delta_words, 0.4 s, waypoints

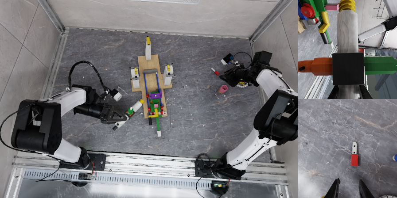R 405 776 416, -35 82 45, 76 -2 64, 32. L -96 695 162, 95 16 -25, 17 -99 0, 26. Camera 829, 1 94 34, 100 -1 0

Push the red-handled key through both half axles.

R right 5 down 3 away 15 cw 2 tipleft 1 close 1 L right 0 close 14
